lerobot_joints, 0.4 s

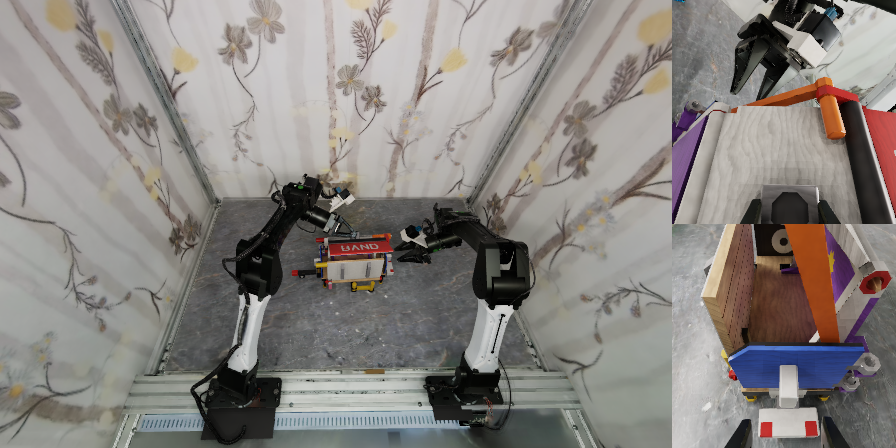R joints -1 120 90 -65 -58 -97, 381 -166 120, -4 86 -51, 100 5 0, 38. L joints -19 136 133 -79 70 31, 394 0 220, -29 -89 -35, -69 -6 72, 30. Camera -127 63 893, 64 -2 -77, -1 -100 1
{"right_j1.pos": -0.9, "right_j2.pos": 119.5, "right_j3.pos": 90.3, "right_j4.pos": -65.3, "right_j5.pos": -58.4, "right_j6.pos": -96.6, "right_grip.pos": 41, "left_j1.pos": -19.2, "left_j2.pos": 135.8, "left_j3.pos": 132.9, "left_j4.pos": -78.7, "left_j5.pos": 70.3, "left_j6.pos": 31.1, "left_grip.pos": 32}

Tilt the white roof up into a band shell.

{"right_j1.pos": -0.9, "right_j2.pos": 119.5, "right_j3.pos": 90.3, "right_j4.pos": -65.3, "right_j5.pos": -58.4, "right_j6.pos": -96.6, "right_grip.pos": 40, "left_j1.pos": -19.8, "left_j2.pos": 128.4, "left_j3.pos": 119.7, "left_j4.pos": -65.9, "left_j5.pos": 69.6, "left_j6.pos": 28.6, "left_grip.pos": 27}
